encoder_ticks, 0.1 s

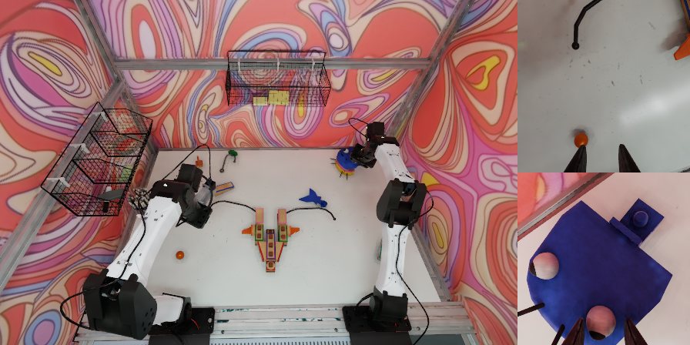R joints -8 143 135 -53 -2 24, 594 -376 90, 48 -2 -88, -46 -85 -23, 33. L joints -11 77 70 -69 0 16, 267 255 175, 24 -5 -97, -43 -90 -6, 27. Camera -116 69 891, 63 -1 -78, -1 -100 0
1958,3674,3583,1444,2024,2327,33,1928,2924,2849,1262,2048,2229,27

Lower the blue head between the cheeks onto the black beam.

1959,3678,3585,1440,2016,2324,22,1928,2924,2849,1262,2048,2229,27
